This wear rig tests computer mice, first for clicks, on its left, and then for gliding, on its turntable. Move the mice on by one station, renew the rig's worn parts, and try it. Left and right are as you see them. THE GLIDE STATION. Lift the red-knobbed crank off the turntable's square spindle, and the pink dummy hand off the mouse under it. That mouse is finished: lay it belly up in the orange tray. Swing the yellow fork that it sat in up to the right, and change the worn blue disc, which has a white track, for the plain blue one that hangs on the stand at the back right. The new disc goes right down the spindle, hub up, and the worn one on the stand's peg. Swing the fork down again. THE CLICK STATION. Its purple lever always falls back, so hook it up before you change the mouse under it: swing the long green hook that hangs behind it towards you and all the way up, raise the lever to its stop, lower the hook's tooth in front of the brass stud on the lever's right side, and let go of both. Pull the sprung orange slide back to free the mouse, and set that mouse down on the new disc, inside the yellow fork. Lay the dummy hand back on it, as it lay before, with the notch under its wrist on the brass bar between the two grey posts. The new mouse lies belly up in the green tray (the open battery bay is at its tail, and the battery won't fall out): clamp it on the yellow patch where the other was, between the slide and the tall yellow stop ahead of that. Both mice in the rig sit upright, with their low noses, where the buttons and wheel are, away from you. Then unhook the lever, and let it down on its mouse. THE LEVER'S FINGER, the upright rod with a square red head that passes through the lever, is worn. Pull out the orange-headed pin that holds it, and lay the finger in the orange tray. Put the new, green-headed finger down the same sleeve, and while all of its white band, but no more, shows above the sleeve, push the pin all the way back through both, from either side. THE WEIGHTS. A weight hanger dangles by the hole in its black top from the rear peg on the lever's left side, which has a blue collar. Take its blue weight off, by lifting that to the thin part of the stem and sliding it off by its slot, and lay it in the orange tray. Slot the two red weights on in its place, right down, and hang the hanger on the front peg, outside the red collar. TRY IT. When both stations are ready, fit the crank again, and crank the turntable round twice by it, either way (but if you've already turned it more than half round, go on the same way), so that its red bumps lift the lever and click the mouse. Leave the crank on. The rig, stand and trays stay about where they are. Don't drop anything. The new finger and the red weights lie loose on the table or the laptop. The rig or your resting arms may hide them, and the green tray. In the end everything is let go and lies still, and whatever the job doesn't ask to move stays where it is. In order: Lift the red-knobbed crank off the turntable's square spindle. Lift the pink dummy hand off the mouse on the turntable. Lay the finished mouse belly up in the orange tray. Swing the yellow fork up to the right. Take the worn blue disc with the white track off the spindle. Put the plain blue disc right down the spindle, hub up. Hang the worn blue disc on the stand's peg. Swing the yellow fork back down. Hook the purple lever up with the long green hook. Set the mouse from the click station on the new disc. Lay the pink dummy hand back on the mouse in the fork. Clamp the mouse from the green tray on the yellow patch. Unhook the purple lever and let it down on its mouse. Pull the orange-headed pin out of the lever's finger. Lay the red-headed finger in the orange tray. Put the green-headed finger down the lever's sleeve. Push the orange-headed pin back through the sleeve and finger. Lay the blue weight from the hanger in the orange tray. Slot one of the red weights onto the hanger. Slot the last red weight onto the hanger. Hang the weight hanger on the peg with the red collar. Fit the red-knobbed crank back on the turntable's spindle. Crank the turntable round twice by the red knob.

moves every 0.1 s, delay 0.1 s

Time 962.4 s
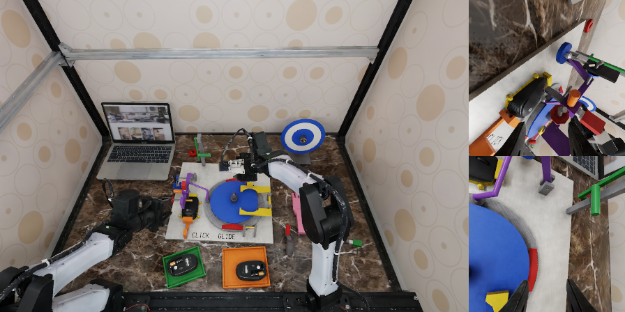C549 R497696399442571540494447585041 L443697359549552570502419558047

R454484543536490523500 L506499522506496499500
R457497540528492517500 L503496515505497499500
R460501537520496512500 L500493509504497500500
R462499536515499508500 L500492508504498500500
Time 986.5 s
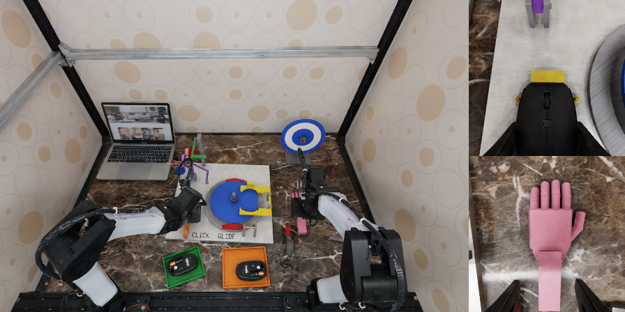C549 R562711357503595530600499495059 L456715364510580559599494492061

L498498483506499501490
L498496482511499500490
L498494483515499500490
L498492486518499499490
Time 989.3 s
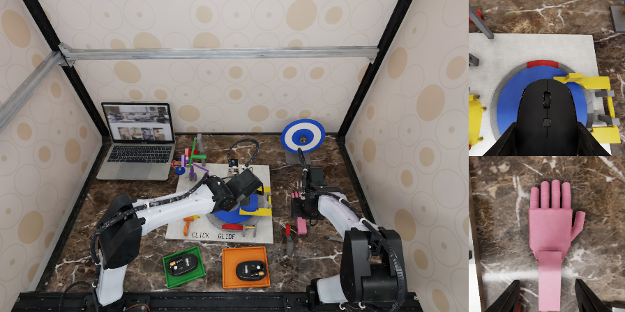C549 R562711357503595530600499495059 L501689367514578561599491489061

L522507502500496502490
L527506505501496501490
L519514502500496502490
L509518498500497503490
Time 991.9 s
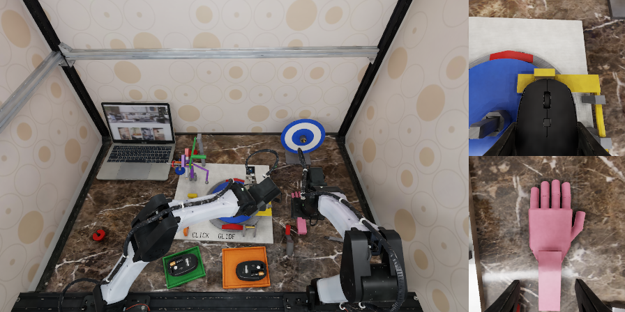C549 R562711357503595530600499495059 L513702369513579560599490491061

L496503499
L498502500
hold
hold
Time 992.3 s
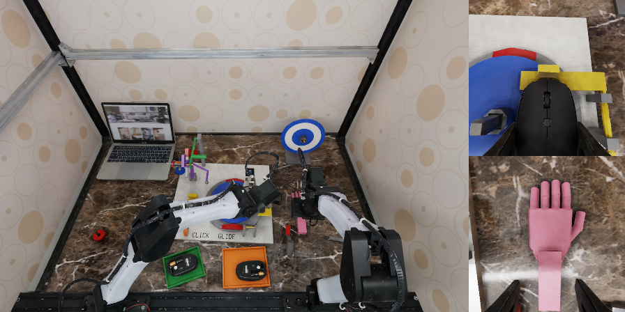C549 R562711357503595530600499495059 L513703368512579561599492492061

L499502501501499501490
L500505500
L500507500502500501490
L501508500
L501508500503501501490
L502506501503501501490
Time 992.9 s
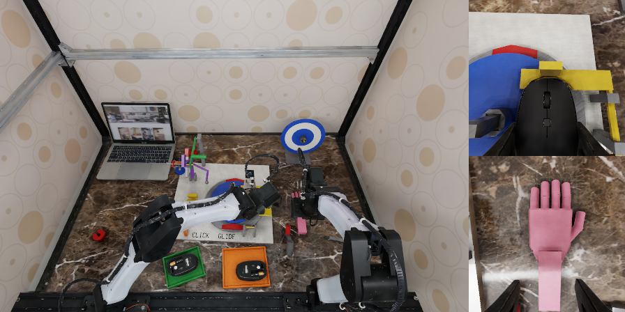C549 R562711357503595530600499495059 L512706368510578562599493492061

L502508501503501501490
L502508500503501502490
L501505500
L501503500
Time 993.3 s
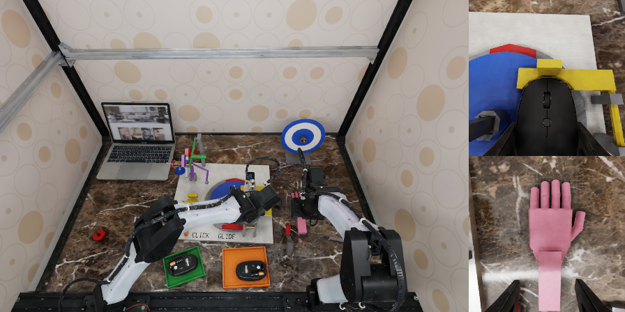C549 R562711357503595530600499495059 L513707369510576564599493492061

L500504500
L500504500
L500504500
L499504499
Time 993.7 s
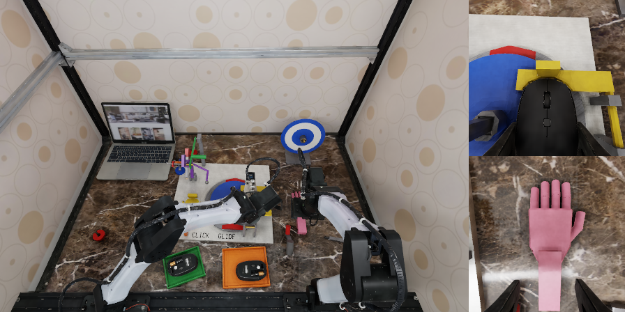C549 R562711357503595530600499495059 L513707369510575565599493492061

L499504499
L499504499
L499504499
L499504499
L499504499
L499504499
L499504499
L499504499
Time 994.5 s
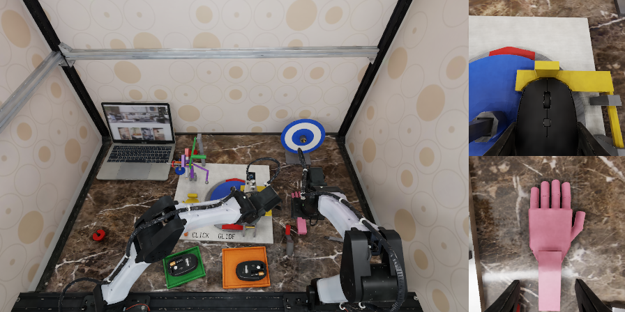C549 R562711357503595530600499495059 L513707369510575565599494491061

L499504499
L499504499
L499504499
L499504498
L499503499
L499503498
L499503498
L499503499
L499503499
L499504498
L499503498
L499503498498500500516
L499503499498500500516
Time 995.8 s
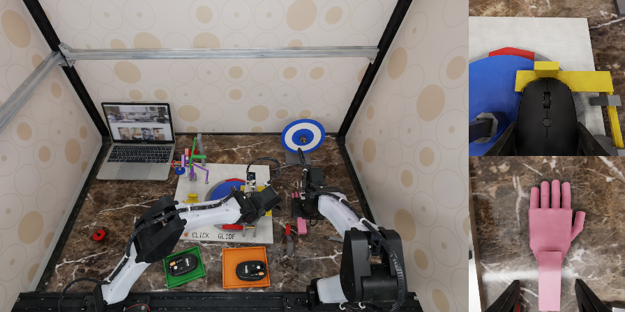C549 R562711357503595530600499495059 L513707369510575565599494491061

L499503499498500500515
hold
L501498498
L501498498
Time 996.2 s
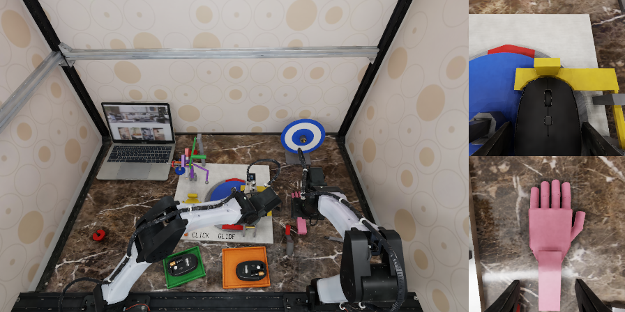C549 R562711357503595530600499495059 L513709369509575565599495491076

L501484498
L501470497
L497458495499502499514
L495447495501504497514
L479442490503510496508
L463438485505515495500
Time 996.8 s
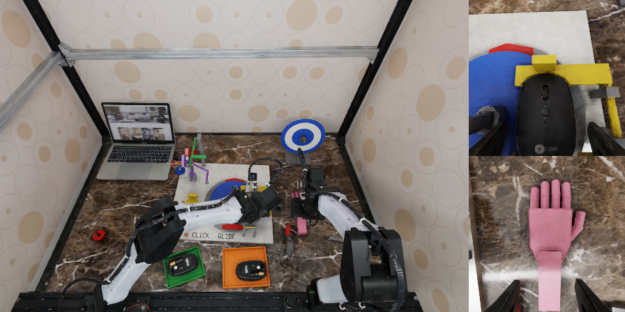C549 R562711357503595530600499495059 L512706366510577563599498488089

L451436480507521494500
L453433482509526490500
L455434480510530488500
L456434478511533488500
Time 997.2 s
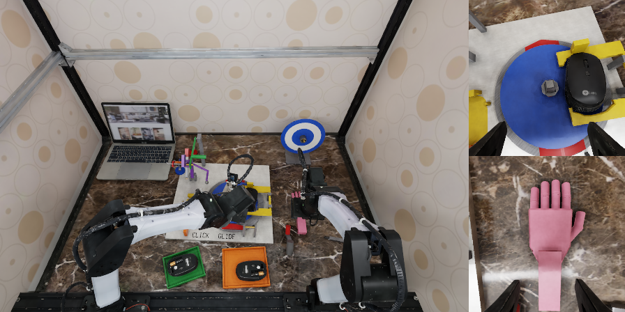C549 R562711357503595530600499495059 L491695358519578560595500470089

L457435475512536488500
L457437472512537489500
L457441470511538490500
L457445467510539492500
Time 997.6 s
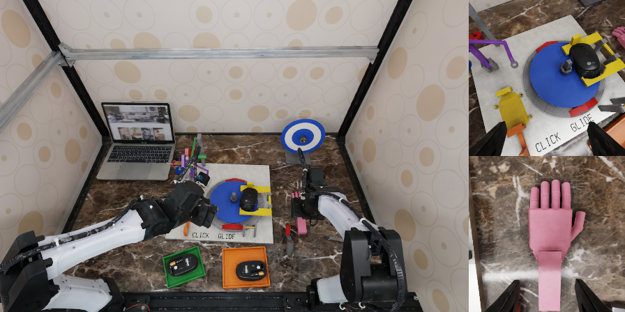C549 R562711357503595530600499495059 L471681351541572556583495445089

L475463472507531495500
L494479476505523497500
L510492481502517498500
L509494487501511498500
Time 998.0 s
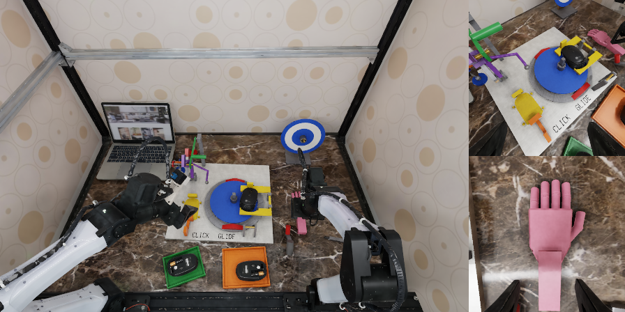C549 R562711357503595530600499495059 L460671347555567550569496428089

L507489492502507497500
L506486494503505496500
L506485495503504495500
L506484496504503495500
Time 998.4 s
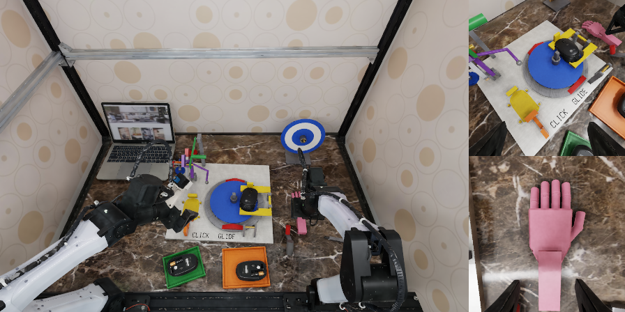C549 R562711357503595530600499495059 L460673346556569546566496425089

L506484496504503495500
L505484496504503495500
L504484497503503495500
L504484498504502495500
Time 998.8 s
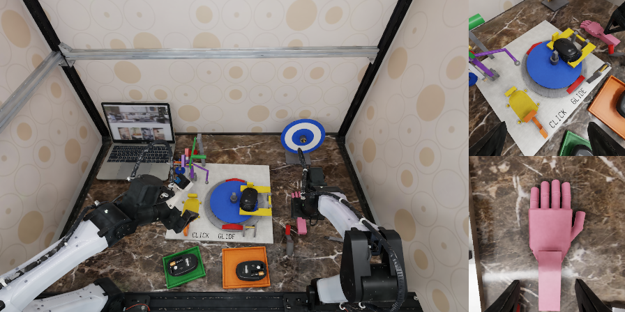C549 R562711357503595530600499494059 L461673345557569545565496424089

L504484498504502495500
L505483497504503495500
L504483498504502495500
L504483498504502495500
L504483498504502495500
L504483498504502495500
L504483498504502495500
L504484498504502495500
L504485498503502495500
L504488500503502496500
L503491501502501497500
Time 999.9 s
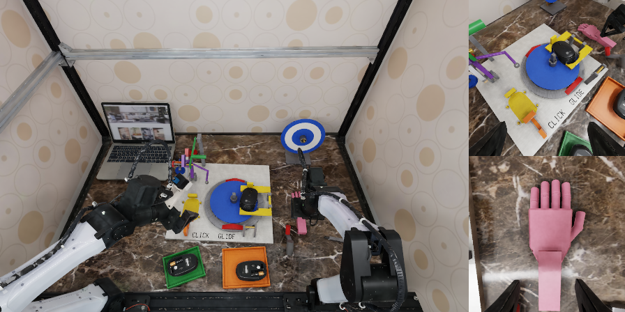C549 R562711357503595530600499494059 L461672344558567546564496424089

L503491501502501497500
L503491502502501497500
R501508500 L502491502502501497500
R501514499 L502491502502500497500
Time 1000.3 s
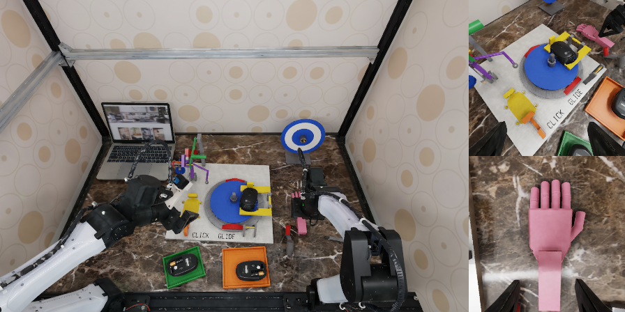C549 R562712357503595530600499494059 L461671344559567545564495423089

R501519498 L503491502503501498500
R501516497 L503491502503500498500
R501514499 L502491502503500498500
R501511501 L501491503503500498500
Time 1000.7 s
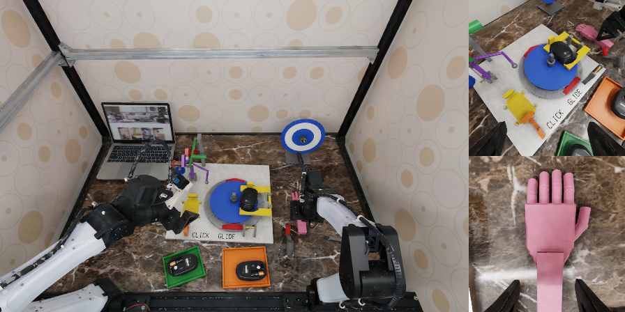C549 R562715356503596529600499494059 L462671344559567545564495423089

R501513500501500499500 L501491503503500498500
R501514498 L501491503503500498500
R501513498 L502491503503500498500
R502513498 L501491503503500498500
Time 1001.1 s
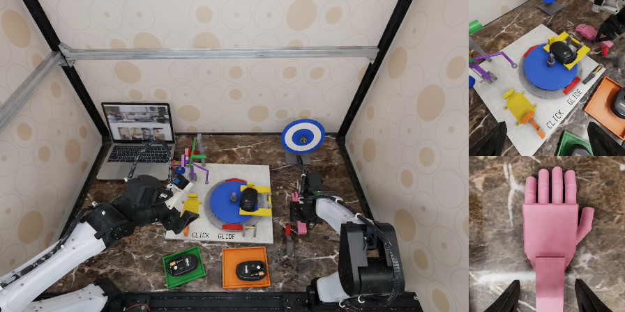C549 R562718356503596529600498494059 L462671344559567545563495423089

R502510499 L501491502502500498500
R501508499 L501491503502500498500
R501505499 L502491502503500498500
R501505498 L502491502502500498500
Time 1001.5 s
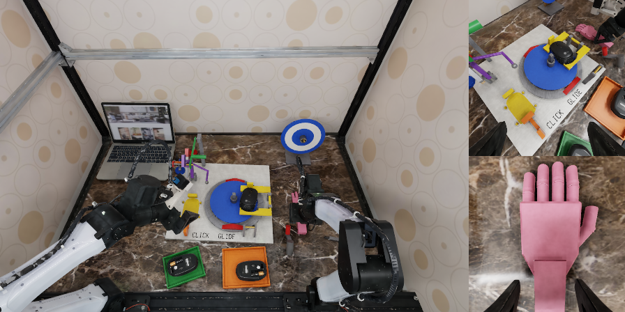C549 R562720357503595530600498494059 L462671344559567545563495423089

R501505497 L502491502503500498500
R501505497 L501491503502500498500
R501505497 L502491502502500498500
R502505497 L502491502502500498500
R501505496 L502491502502500498500
R501505497 L501491503502500498500
R501505497 L501491503502500498500
R501505496 L502491502503500498500
R501505497 L502491502502500498500
R501505497 L502491502502500498500
R502505496 L501491503502500498500
R502505497 L502491502503500498500
R501505496 L502491502502500498500
R501505496 L502491502502500498500
R501505497 L501491503502500498500
R501505497 L501491503503500498500
R501505497 L502491502503500498500
R501505497 L502491502502500498500
R502505497 L502491502502500498500
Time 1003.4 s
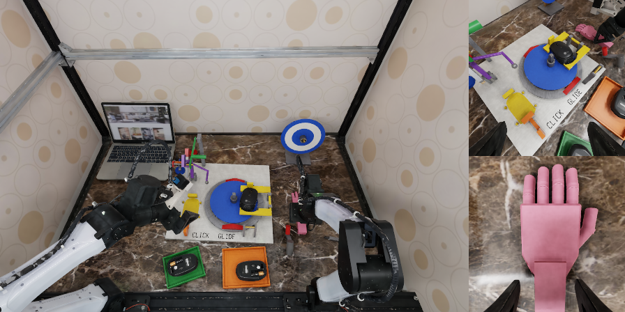C549 R562720357503595530600498494059 L462671344559567545563495423089

R501504497 L501491503502500498500
R501502498 L502491502502500498500
L502491502502500498500
L502491502502500498500
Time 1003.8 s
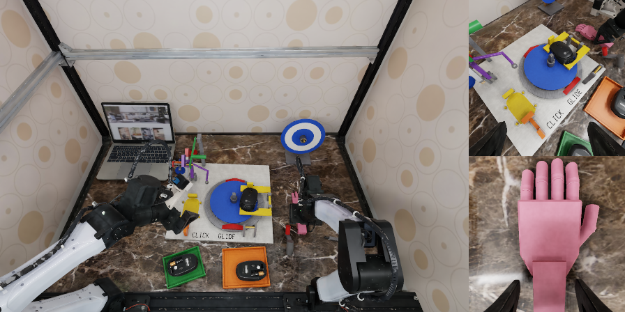C549 R563721356504595530600498494059 L462671344559567545563495423089

L516501510500508503460
L531510516498516508460
L547521524496525514460
L554529524494530517460
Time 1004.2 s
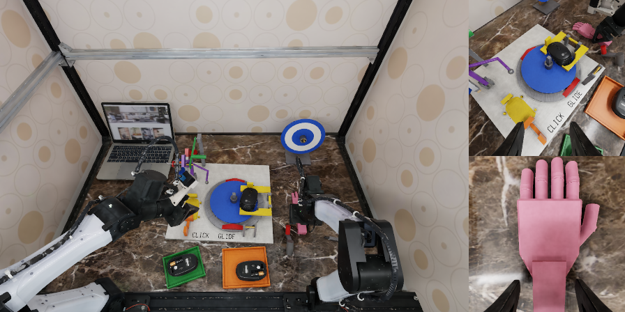C549 R563721356504595530600498494059 L466673348559571539558497418046

L556532522493534519464
L556529520493535519484
L550529516493534518500
L542533510492531519500
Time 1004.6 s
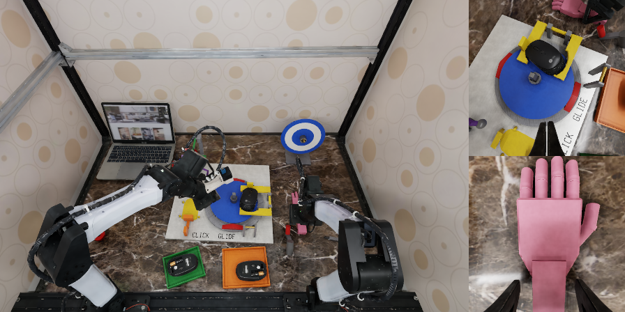C549 R563721356504595530600498494059 L486683360553584516530499405002

L526536503492523515500
L515537500493516511500
L504538498494510508500
L504536501495506504500
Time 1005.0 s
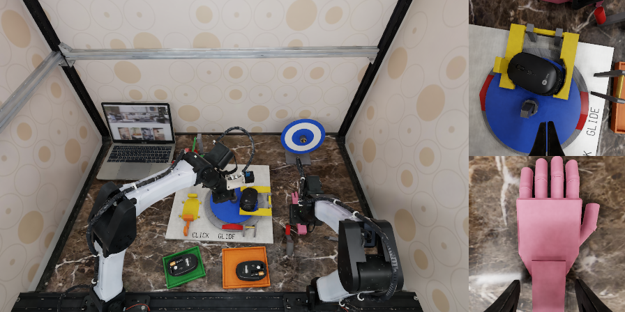C549 R563721356504595530600498494059 L496693365543590502509498400002

L505532505497503502500
L507529507498502500500
L508524505
L508521503
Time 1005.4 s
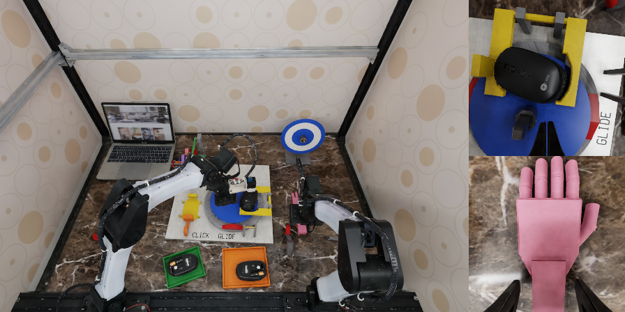C549 R563721356504595530600498494059 L498701367540592499506497400002

L509516500497501500500
L509512499497501500500
L510508499497500500500
L512505498
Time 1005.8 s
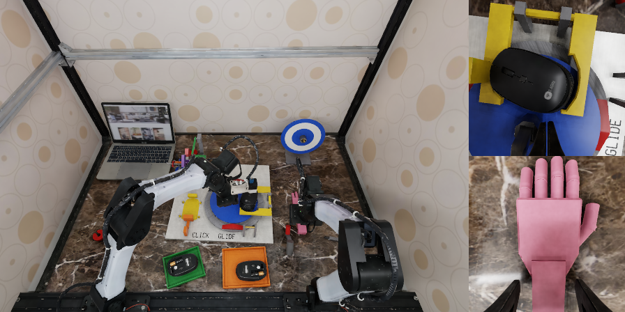C549 R563721356504595530600498494059 L499704368540592499505496400002

L513505498
L512506497497499500500
L508508497496499501500
L504509498496498501500
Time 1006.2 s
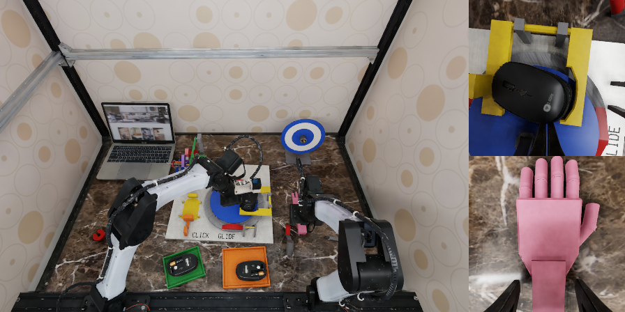C549 R563721356504595530600498494059 L503703368541591499504498400002

L503510499496498501500
L502510498496498501500
L502510498496498501500
L502510498496499501500
L502510498496499502500
L502510498496499501500
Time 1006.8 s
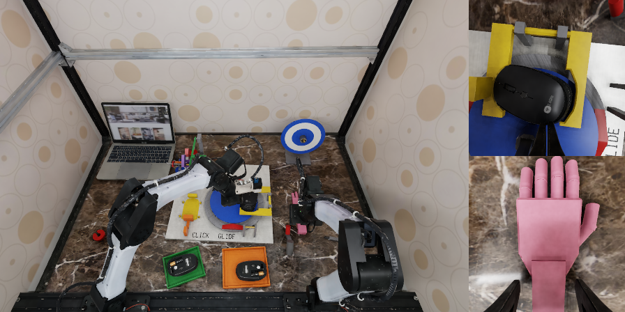C549 R563721356504595530600498494059 L503703368541591499504498400002

L501511497496499502500
L500511497496499502500
L500511497496499502500
L500511497496499502500
L500511497496499502500
L500511497496499502500
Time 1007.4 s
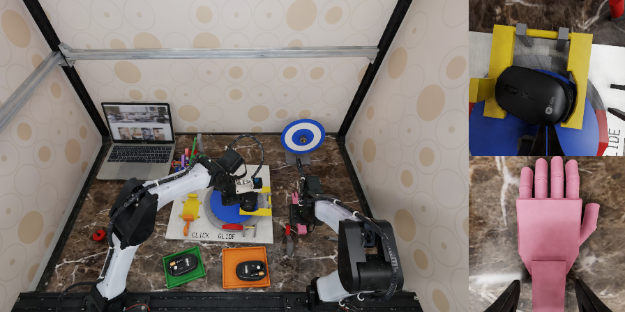C549 R563721356504595530600498494059 L504703368542591499504498400002

L500511497496499502500
L500511497496499501500
L500510497497499501500
L500510497497499501500
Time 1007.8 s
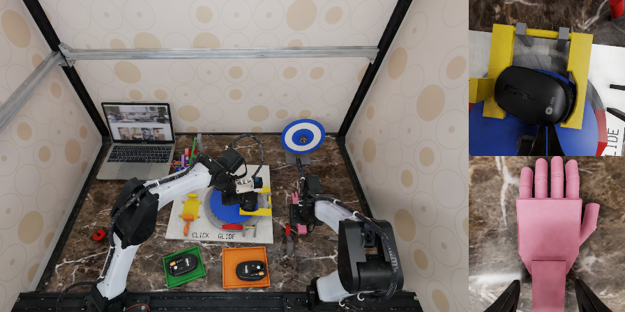C549 R563721356504595530600498494059 L504703368541591499504497400002

L495509497
L492508496
L491508496
L489508495
L487508494
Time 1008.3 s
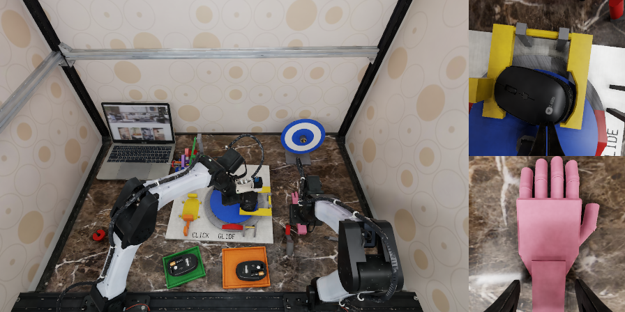C549 R563721356504595530600498494059 L504703368542591498504496400002

L485507494498500502500
L484510494498500503500
L483513494498500504500
L484513494498500504500
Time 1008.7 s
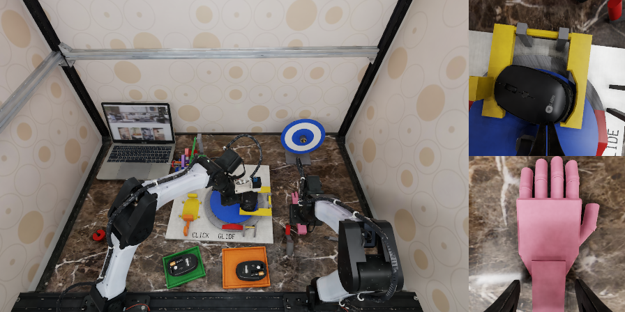C549 R563721356504595530600498494059 L503703368544590498505496400002

L484513494498500505500
L485512494498500505500
L485512494497500506500
L485512494497500506500
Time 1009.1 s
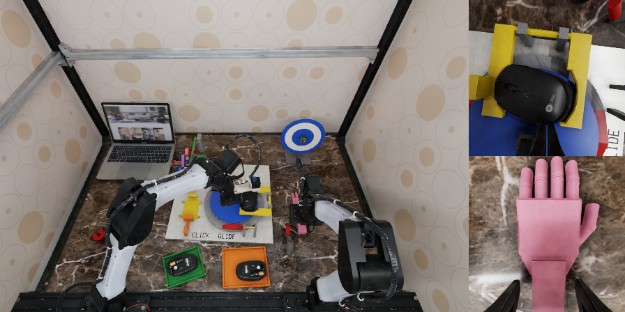C549 R563721356504595530600498494059 L503703368545589498505496400002

L485512494497500506500
L485512494497500506500
L485512494497500506500
L485512494497500506500
L485512494497500506500
L484512494497500506500
L485512494497500506500
L485512494497500506500
L485512494497500506500
L490511495498500505500
L495509496498500504500
L500507496499500503500
L503506498
L503506499499500502500
L506505500500500501500
L507504500
L509504501501499500500
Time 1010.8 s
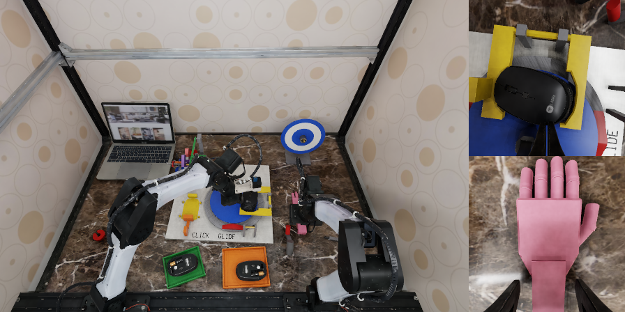C549 R563721356504595530600498494059 L504703368544590498504495400002

L509504502
L505504502
L500505503
L498505503
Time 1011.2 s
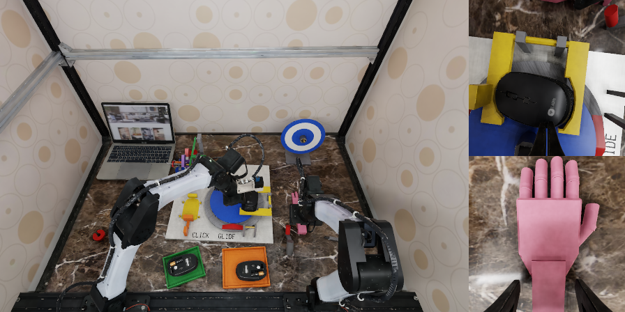C549 R563721356504595530600498494059 L505702368545589498504495400002

L499505502
L499505502
L499505502
L499505503
L498506502
L499505502
L499505502
L499505503
L498505502
L498506502
L499505502
L499505502
L498505503
L498505502
L499505502
L499505502
L499505502
L499505502
L499505502
R500500500500500500460 L498499500
R500500500500500500460 L497492498500500501500
R500486500500500500460 L497481498
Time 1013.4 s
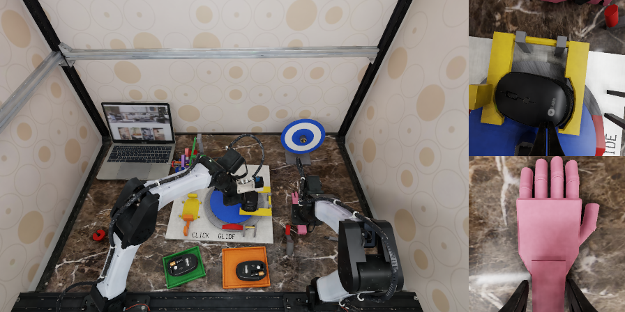C549 R563721356504595530600498494036 L505702368545589498504495400002

R499471500500500500470 L497470497
R488459499501500501470 L496453497501500499500
R477450503502500501470 L494442496502500497500
R459449501 L471447492503495493540
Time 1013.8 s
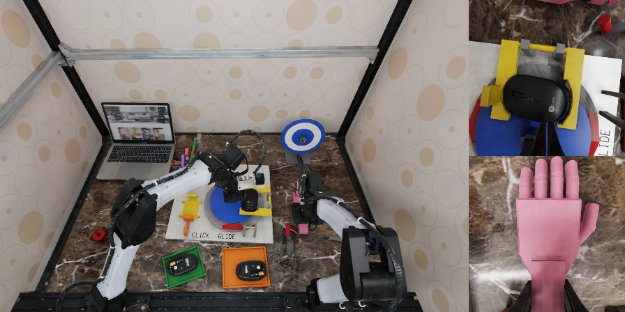C549 R562714355504596529600498495030 L506697368545589498504495400002

R446451496500500502490 L449450488504490488540
R439452491 L430451485506485483540
R440451490500504502490 L427448494510482477540
R439454490500506502490 L432450499513482475540
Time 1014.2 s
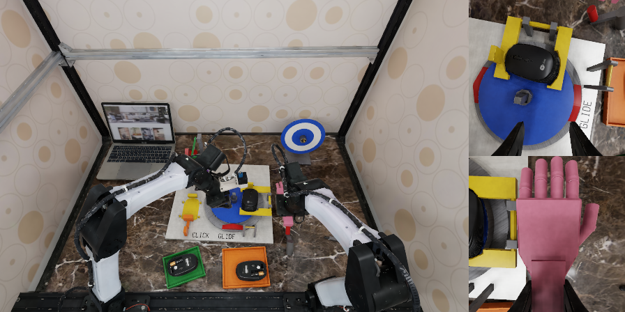C549 R543699354500595531600499501030 L489690362549587503514495401059

R439459491500507501490 L437454498513484474521
R443482492499507500490 L437453496513485474505
R448499493498507500490 L434453493513485474500
R467516496499507499490 L431451490513485474500
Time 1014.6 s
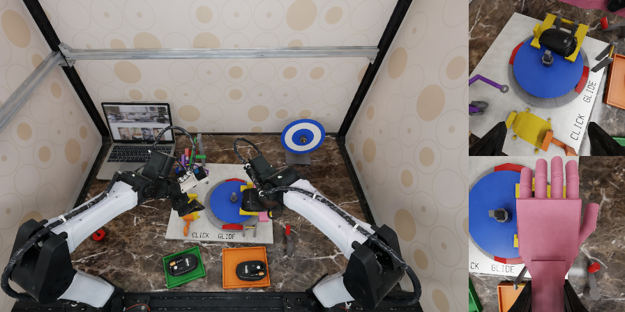C549 R522688351497595532600502503030 L464681360563574523536499407090

R480522501501507499490 L431452486513486475500
R490525506503506500490 L432454483513487476500
R495530508504505500490 L433458480512489477500
R495523508503503500490 L460470482509496483500
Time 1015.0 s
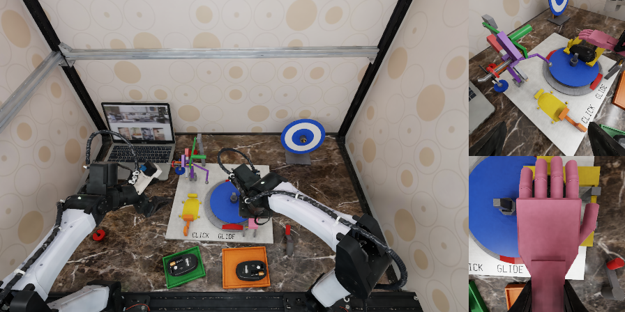C549 R516695349499596529600501499030 L437670358568555548559499419090

R494511509504502501490 L489481483506504490500
R492501510504501501490 L511490484504509494500
R494499508504501501490 L511493486503508497500
R496500506503501500490 L507494489503505498500
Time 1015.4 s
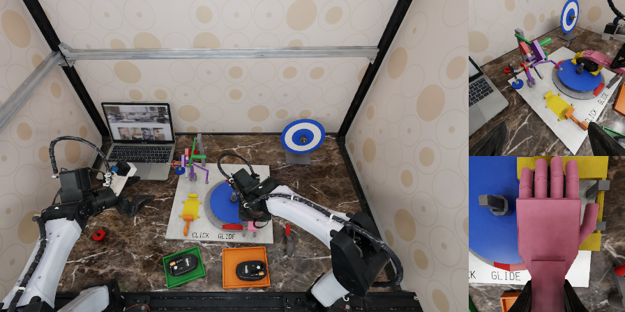C549 R516700349499596529600501498030 L428666357571545554562496422090

R496500506 L506494490503504499500
R497500505 L505494491503504499500
R497500505 L505494491503504499500
R497500505 L505494491503504499500
